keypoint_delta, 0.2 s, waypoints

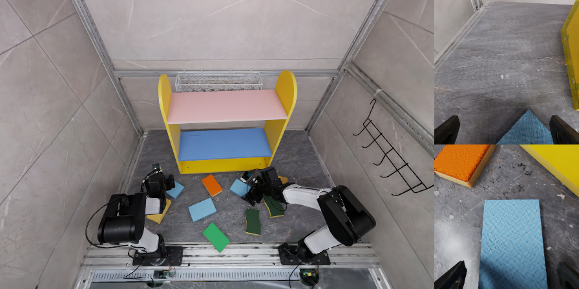R 161 853 406, -54 77 35, 56 1 83, 92. L -299 837 468, -25 53 81, 96 6 26, 92. Camera 888, 0 77 64, 100 0 0

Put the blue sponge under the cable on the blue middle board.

R500527500500499504500497504 L500500500
